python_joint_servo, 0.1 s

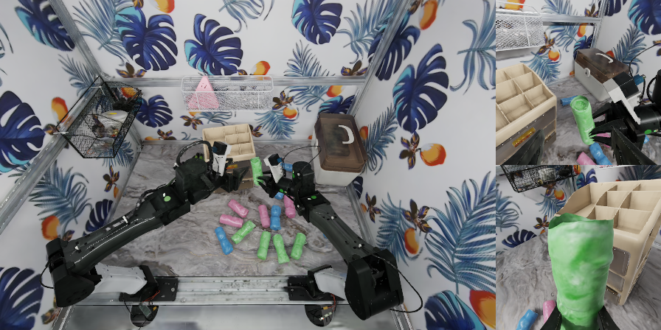R joints 17 71 48 4 -38 -2, 336 -99 247, 54 80 -27, 79 -59 -19, 26. L joints -51 77 73 -9 -8 -11, 303 -24 359, 72 -65 -24, -63 -76 15, 68. Camera -116 -58 886, 62 0 -78, 0 -100 0
right.servo_j([0.292, 1.242, 0.831, 0.068, -0.656, -0.029])
right.gripper.move(0.026)
left.servo_j([-0.886, 1.347, 1.283, -0.162, -0.144, -0.192])
left.gripper.move(0.068)

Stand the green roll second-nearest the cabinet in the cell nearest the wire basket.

right.servo_j([0.256, 1.279, 0.875, 0.210, -0.783, -0.089])
right.gripper.move(0.000)
left.servo_j([-0.899, 1.373, 1.321, -0.170, -0.140, -0.198])
